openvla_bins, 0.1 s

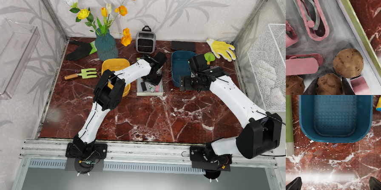R 242 -49 859, 1 6 100, 100 2 -1, 91. L 57 -79 1015, 10 25 96, 88 44 -21, 30. Camera 891, 1 -45 -89

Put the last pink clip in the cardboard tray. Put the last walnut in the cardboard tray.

128 128 128 128 128 128 255 128 128 128 128 128 128 124
